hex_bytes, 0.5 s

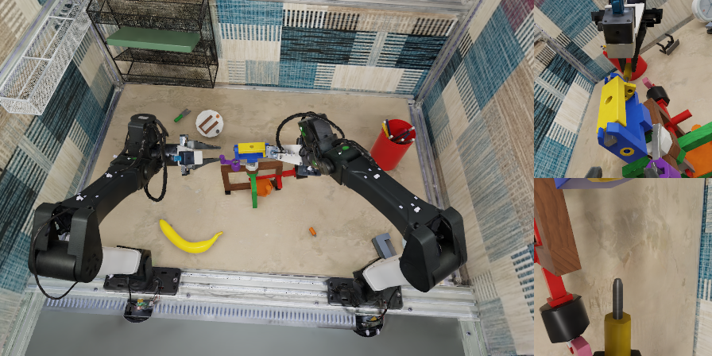R 107 756 508, -22 77 59, 8 -59 80, 12. L -119 713 476, 98 16 14, 1 62 -78, 24. Camera 946, 2 87 49, 100 -2 0

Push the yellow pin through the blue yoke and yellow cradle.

8797A08417BB882669FFF8008008007FF8007F5BBC
